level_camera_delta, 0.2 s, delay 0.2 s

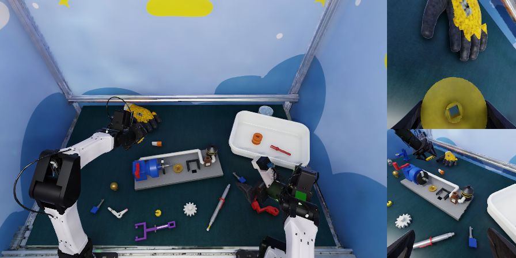R 187 688 359, -65 38 66, 71 -1 70, 90. L -251 795 611, 16 77 61, 77 -49 42, 75. Camera 883, 0 77 64, 100 0 0

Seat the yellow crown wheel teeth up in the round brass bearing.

R500500500500500500501 L552446495504502470459
